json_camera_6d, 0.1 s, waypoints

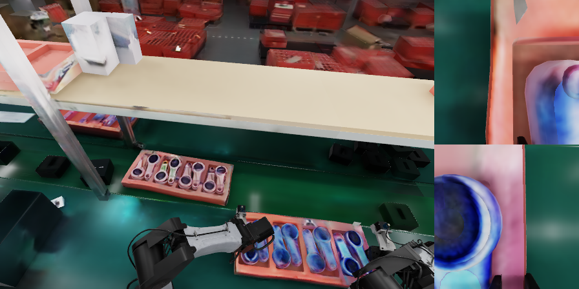R 559 401 763, 2 30 95, 99 11 -5, 18. L 80 360 801, 2 35 93, 99 10 -5, 18. Camera 871, 3 -70 -71
{"right": {"position": [0.559, 0.401, 0.763], "rotation": [0.116, -0.948, 0.297, 0.993, 0.105, -0.050], "gripper": 0.018}, "left": {"position": [0.080, 0.360, 0.801], "rotation": [0.110, -0.930, 0.351, 0.994, 0.097, -0.054], "gripper": 0.018}}

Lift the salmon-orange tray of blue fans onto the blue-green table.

{"right": {"position": [0.557, 0.415, 0.774], "rotation": [0.119, -0.942, 0.315, 0.993, 0.114, -0.036], "gripper": 0.000}, "left": {"position": [0.081, 0.371, 0.810], "rotation": [0.118, -0.921, 0.371, 0.993, 0.108, -0.046], "gripper": 0.000}}
